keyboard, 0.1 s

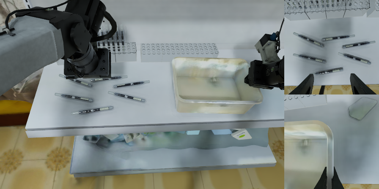R 338 459 397, -12 86 49, 99 15 -2, 7. L -124 411 378, -3 88 47, 100 1 5, 62. Camera 561, 2 81 59, 100 -2 0

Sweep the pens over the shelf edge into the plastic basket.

R> a4 f1 s4 x7 L> x1
